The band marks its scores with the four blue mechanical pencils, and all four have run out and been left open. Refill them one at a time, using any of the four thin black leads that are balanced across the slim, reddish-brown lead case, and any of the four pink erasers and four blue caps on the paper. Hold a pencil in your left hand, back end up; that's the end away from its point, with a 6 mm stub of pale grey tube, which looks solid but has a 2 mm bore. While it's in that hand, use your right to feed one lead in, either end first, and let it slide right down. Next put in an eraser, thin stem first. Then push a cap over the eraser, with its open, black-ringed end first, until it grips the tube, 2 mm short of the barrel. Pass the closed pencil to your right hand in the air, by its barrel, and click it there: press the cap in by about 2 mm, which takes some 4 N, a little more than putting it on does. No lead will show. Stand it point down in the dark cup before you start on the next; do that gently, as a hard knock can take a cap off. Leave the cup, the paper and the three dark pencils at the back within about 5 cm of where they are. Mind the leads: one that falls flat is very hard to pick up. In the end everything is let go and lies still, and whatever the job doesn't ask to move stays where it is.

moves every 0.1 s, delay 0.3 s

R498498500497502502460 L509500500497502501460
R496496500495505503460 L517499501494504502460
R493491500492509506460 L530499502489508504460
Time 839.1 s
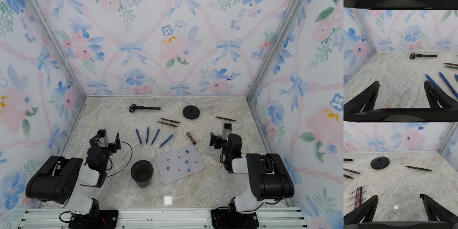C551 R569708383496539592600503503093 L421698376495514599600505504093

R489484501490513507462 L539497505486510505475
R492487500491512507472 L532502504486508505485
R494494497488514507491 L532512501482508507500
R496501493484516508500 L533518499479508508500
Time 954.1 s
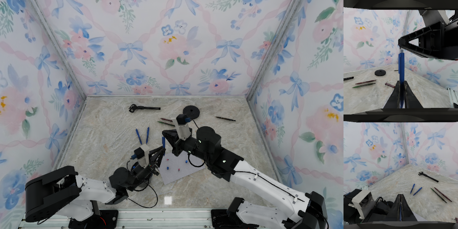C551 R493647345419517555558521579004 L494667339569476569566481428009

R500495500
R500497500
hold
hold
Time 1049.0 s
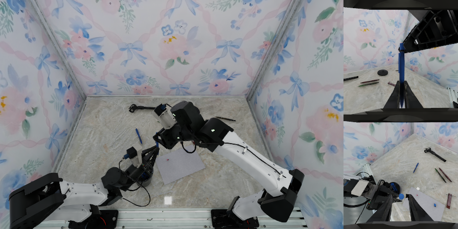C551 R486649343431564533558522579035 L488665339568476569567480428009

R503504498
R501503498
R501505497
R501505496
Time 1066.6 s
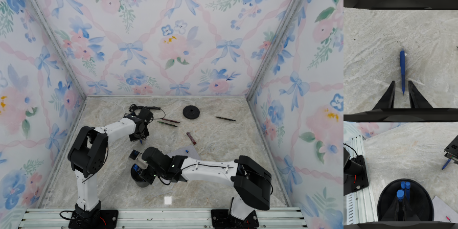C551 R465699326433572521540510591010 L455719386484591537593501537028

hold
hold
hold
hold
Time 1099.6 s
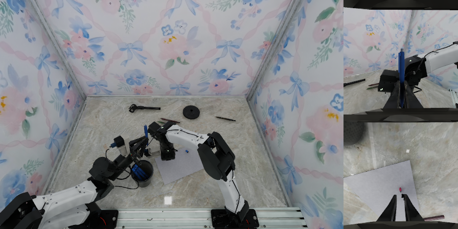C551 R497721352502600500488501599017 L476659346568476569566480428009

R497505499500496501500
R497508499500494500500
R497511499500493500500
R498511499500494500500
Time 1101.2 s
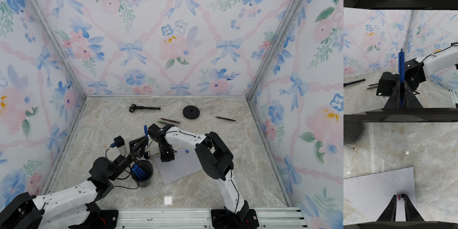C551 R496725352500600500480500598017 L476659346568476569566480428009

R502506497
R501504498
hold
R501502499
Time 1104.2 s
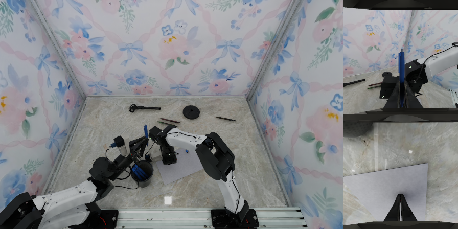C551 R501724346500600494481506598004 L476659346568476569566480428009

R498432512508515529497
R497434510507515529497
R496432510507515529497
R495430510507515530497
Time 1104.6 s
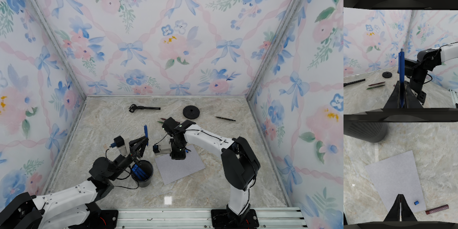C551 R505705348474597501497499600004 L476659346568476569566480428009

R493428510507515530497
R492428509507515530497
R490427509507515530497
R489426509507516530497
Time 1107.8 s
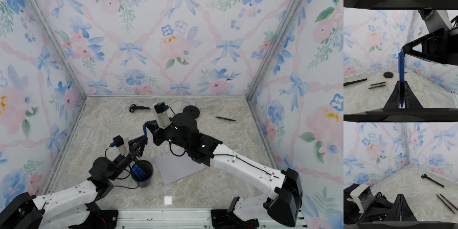C551 R476643352420524555559520578004 L475659347566476571568479430009

R499471500505500510497 L503501497
R499471500505500509497 L503501497
R499472500506500509497 L503501497
R499475500505500508497 L503503497
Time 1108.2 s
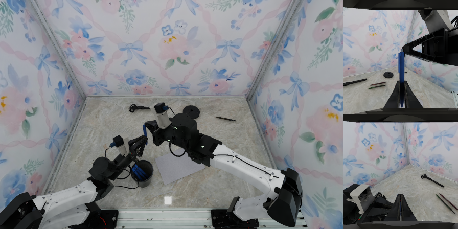C551 R476643352420523555559521578004 L475659347566476571568479430009

R500478499504500506497 L503505498499502502492
R500482499504500505497 L503507499498501503492
R500485498503500504497 L502508500498501503492
R502491500 L496505506498496501492
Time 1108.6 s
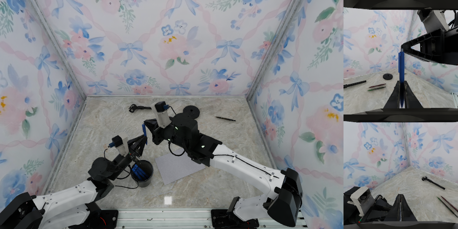C551 R475640352419519556559521578004 L475657346567473569566479428009

R505497503 L491500509498493499492
R506500503 L490498509499493498492
R505502503 L491497508499494498492
R504504503 L493496506500495497492
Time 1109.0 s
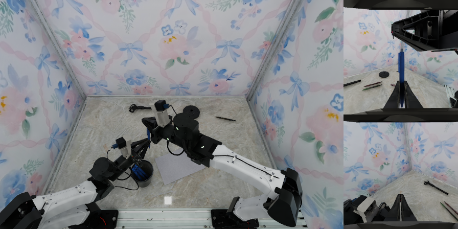C551 R474635351417513555556522580004 L479660344573477565562482424009

R503505502 L494496504500497498492
R502506501 L496496502
R501505501 L498496500
R501503501 L500497499
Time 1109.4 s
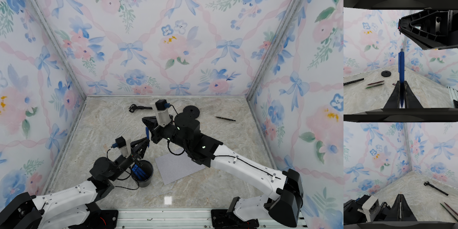C551 R474635351417513555556522580004 L477660346570478568566481427009

R501502501
hold
hold
hold
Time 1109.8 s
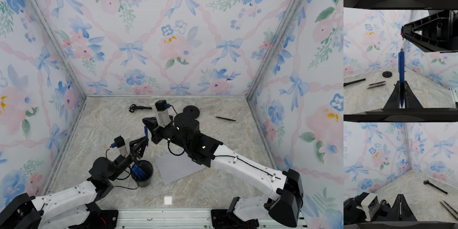C551 R475636351418514555557522579004 L476660346569477569566480428009

R500502500 L500499498
R500503500 L499499497
R501504500499500499497 L498499497
R500506500 L498502498
R500507500 L499505499
R500508500 L500508500
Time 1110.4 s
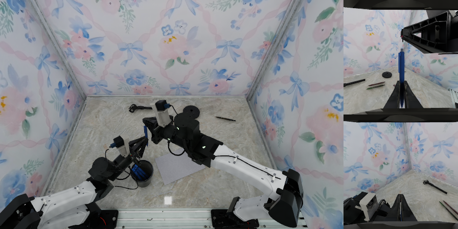C551 R475636351418514555557522579004 L476658345568475569566480427009

R500508500 L500508500
R500508500 L501508500
R500508500 L501508500
R500508500 L501508500
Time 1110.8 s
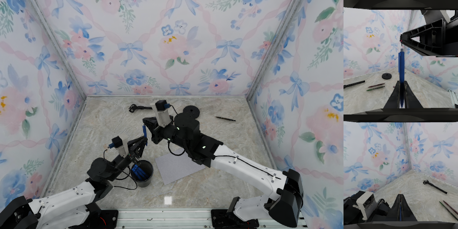C551 R475636351418514555557522579004 L476657345568474568566480427009

R500506500 L500507500
R500502500 L500506500
L500504500
hold
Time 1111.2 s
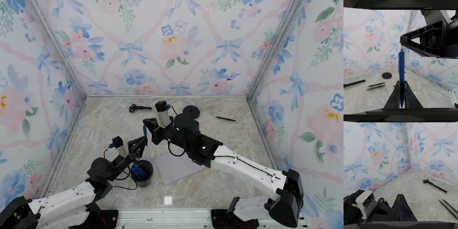C551 R475638351418516555557522579004 L476658345569476569566480427009

hold
hold
R500500500500500500508
R500502500
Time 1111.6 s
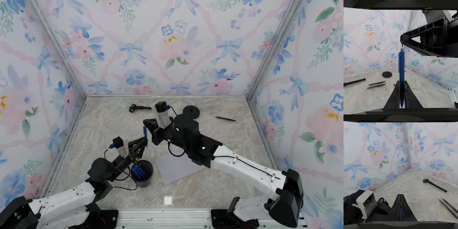C551 R475638351418516555557522579004 L476659345569477569566480427009

R500503500
R500504500499499499500
R500503500
R500503500
R500506500499500498500
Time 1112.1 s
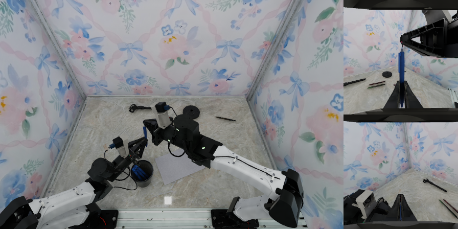C551 R475639351418516555557522579004 L476659345569477569566480428009

R500508499
R500507499
R500506499
R499503499
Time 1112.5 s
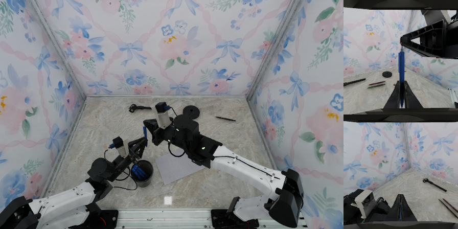C551 R475639351418517555558522579004 L476659345569477569566480428009

R499503499
R499503499
R499503499
R499503499
R499503500
R500503500
R500503500
R499503500
R499502500
R500502500
R500502500
R500503500
R500505499
R500504499
R500503500
L500497500
L500498499
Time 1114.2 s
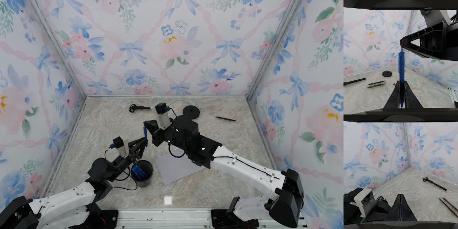C551 R475641350418518555558522579004 L476660345569478569566480427009

R500500500500500500520 L500498500
R500500500500500500520 L500498500
R500500500500500500512
hold
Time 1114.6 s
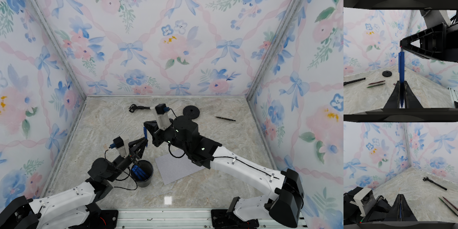C551 R475641350418518555558522579011 L476660345569477569566480427009

hold
hold
hold
hold
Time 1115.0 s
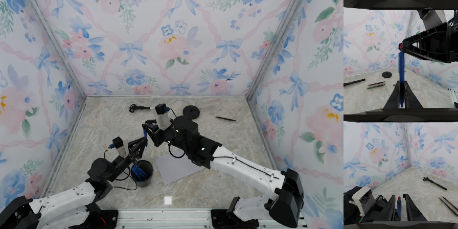C551 R475641350418518555558522579023 L476659345569476569566480427009

R504499498499500498500
R509499495498500497500
R519498491496500493500
R529494487494500492500
R538497488493500489500
R543502491492500487500
R539509492491499486500
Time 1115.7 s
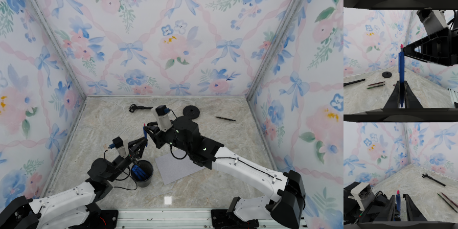C551 R479644348420526554560522577023 L476659345569476569566480427009

R535520495490498485500
R533527496489497484500
R531526497490497485500
R529525499490496486500
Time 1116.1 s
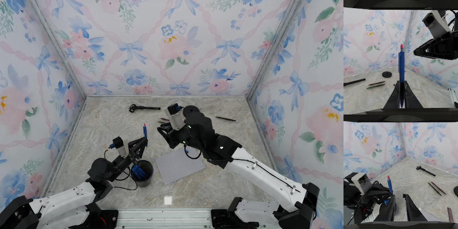C551 R492645348426540554564521574023 L476659345569477569566480427009

R527524500491495486500
R524523501492495487500
R521529503491495486500
R520533505490495486500
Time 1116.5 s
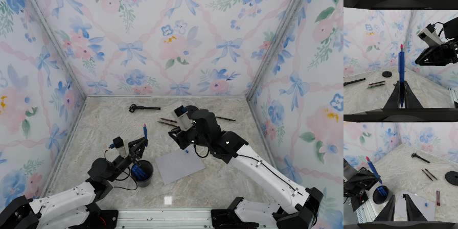C551 R505656350435559548569518570023 L476659345569477569566480427009

R518530506490496487500
R517531507490496487500
R516531507490496487500
R515529508491496488500
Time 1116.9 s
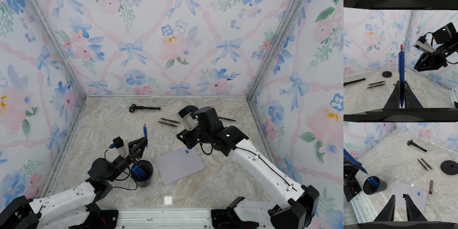C551 R511667353444571542571516569023 L476659345569477569566480427009

R515532508491496487500
R515533509491496486500
R513531510492497487500
R513533511491498486500
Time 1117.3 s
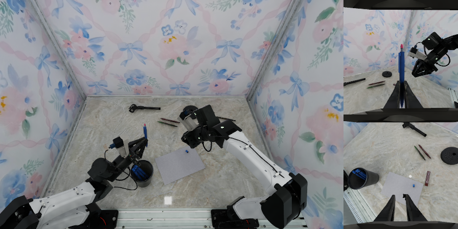C551 R517679356455584531572514568023 L476659345569477569566480427009

R513535512491498486500
R512532511492498486500
R512535511491499486500
R511536510491499485500
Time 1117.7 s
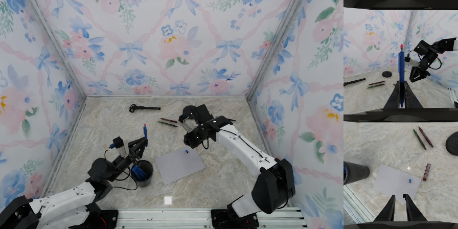C551 R520690359465591523573511568023 L476659345569477569566480427009

R509535510491499486500
R508536508491499486500
R505532505492499487500
R503528504493499488500
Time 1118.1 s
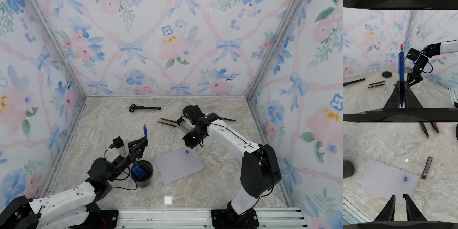C551 R523703362479597514574507567023 L476659345569477569566480427009

R503523503493499489500
R501515500494499492500
R499512498495499493500
R498511496495499494500
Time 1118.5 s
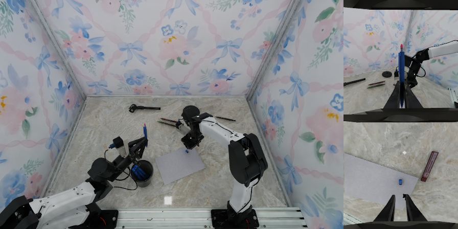C551 R525713365490599507575503566023 L476659345569477569566480427009

R497511496495499494500
R498512496494499495500
R498511495494500495500
R499510495495500495500
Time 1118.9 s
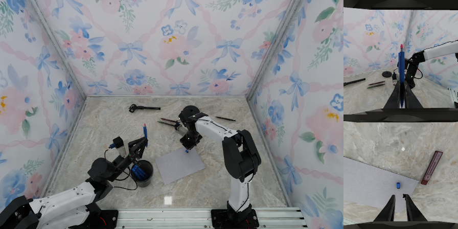C551 R524717365495600504575501567023 L476659345569477569566480427009

R498510495495500495500
R498508495495500496500
R499505496496500497500
R500503495496500497500
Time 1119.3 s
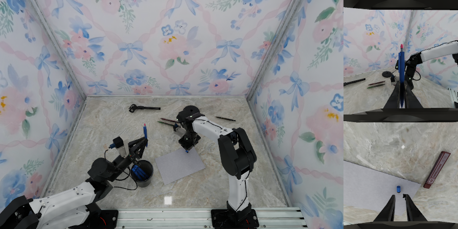C551 R524720366498600502575500567023 L476659345569477569566480427009

R500502494497499497500
R500502494497499498500
R499502494496499498500
R499502495497500498500
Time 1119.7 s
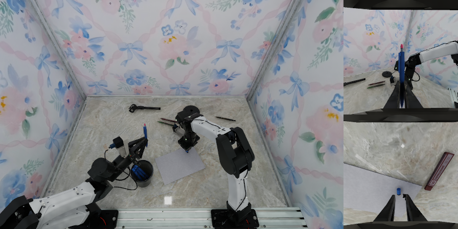C551 R524720366499600502575500566023 L476659345569477569566480427009

R500501496
R501501497
hold
hold
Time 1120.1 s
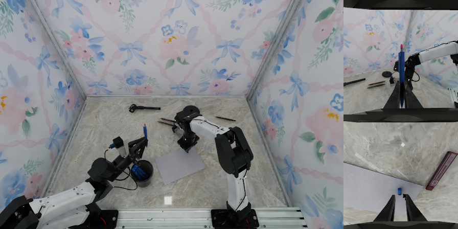C551 R523721365500600500574500567023 L476659345569477569566480427009

hold
hold
R499503502
R497505502
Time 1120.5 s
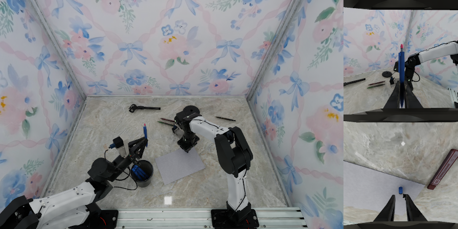C551 R524721364501600499574500567023 L476659345569477569566480427009

R497508502
R497509503
R497507503
R498507502
R498508501
R499509500
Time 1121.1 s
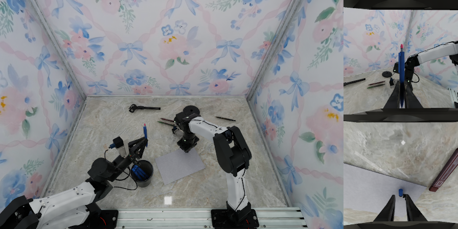C551 R523723365501600498575500566023 L476659345569477569566480427009

R500510499
R501510497
R501510497
R501508497
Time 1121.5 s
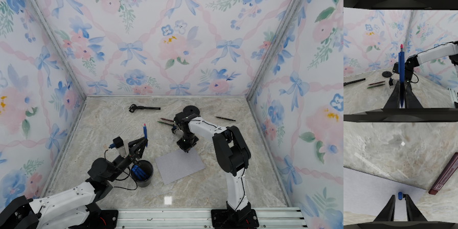C551 R523724365501600499575500566023 L476659345569477569566480427009

R500506498
R500505498
R501505497
R501505497
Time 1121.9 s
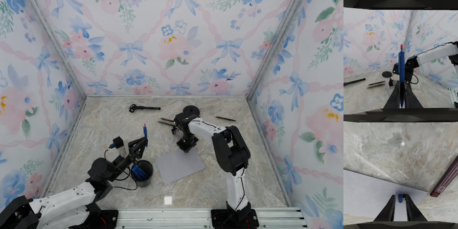C551 R523725365501600499575500566023 L476659345569477569566480427009

R501504497
R500502499
hold
hold
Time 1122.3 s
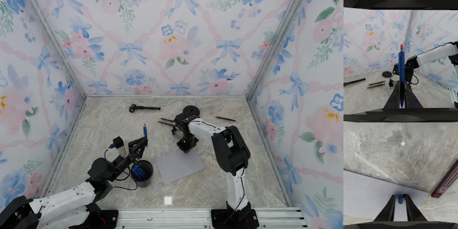C551 R523726365501600499575500567023 L476659345569477569566480427009

hold
hold
R500501499499500500476
R500501499499500500476
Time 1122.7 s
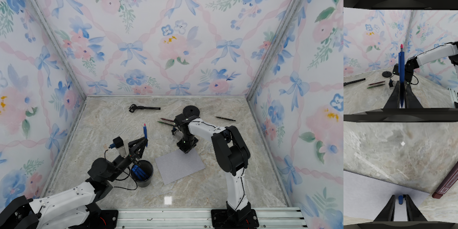C551 R523726365501600499575500567023 L476659345569477569566480427009

R500501499499500500492
R500501500499500500492
R500501500500500500492
hold
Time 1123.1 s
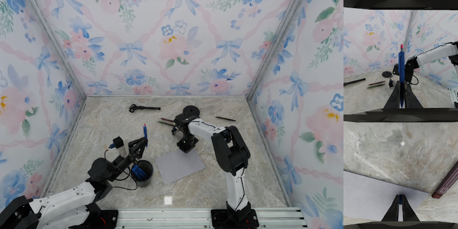C551 R523726365501600499575500567008 L476659345569477569566480427009

hold
R500493500
R500487499
R502472500503500505492
R503458501507500510492
R502438501512500517492
R501423500516499521492
R497417500518499524492
R493421497517499524492
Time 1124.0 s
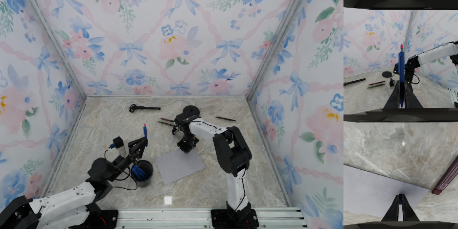C551 R524720363497600501574502567008 L476659345569477569566480427009

R488426493516498524492
R485428491516498524492
R482428491516498525492
R479426491517499526492
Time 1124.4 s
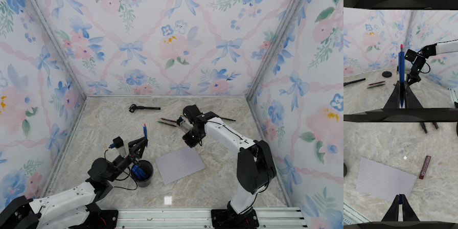C551 R522695362473594519573507567008 L476659345569477569566480427009

R475425491517499526492
R473424491518500527492
R468424490518500527492
R464421490519499528492
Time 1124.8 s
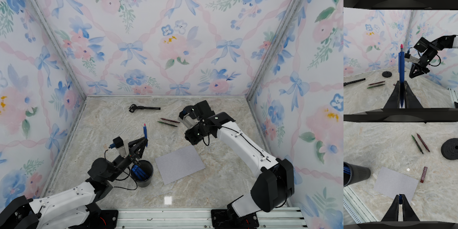C551 R519678359456585530571512569008 L476659345569477569566480427009

R461421490520499528492
R461420492520500528492
R458420493521501529492
R457419495522502530492
